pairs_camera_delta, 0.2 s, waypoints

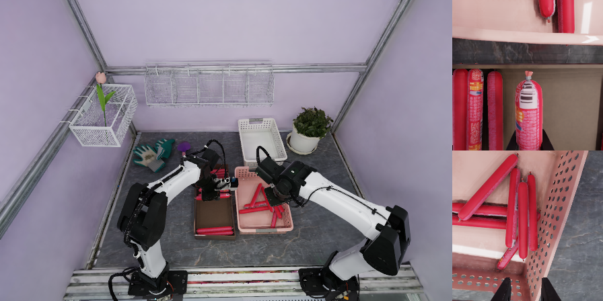R 197 177 782, 12 39 92, 94 -33 2, 28. L -37 195 874, 32 61 73, 7 75 -66, 16. Camera 870, 0 -64 -77

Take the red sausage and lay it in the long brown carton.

R: position x=-20 y=+1 z=+19 rotation rx=-2.9 ry=+1.2 rz=+14.7 grip=-1 | L: position x=+1 y=+11 z=+41 rotation rx=+1.1 ry=-1.0 rz=+0.4 grip=-6
